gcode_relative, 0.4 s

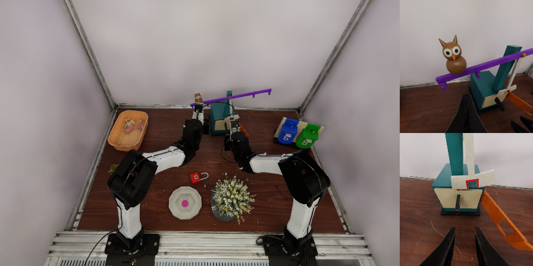R 467 -105 99, 91 7 -42, 10 -99 5, 30. L 484 49 227, 98 -17 -10, -18 -98 -1, 0. Camera -147 63 894, 62 -1 -79, 0 -100 2

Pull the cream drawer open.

T1 G91 G1 X4.7 Y9.0 Z-6.3 A0.3 B-0.8 C0.5 S29.8
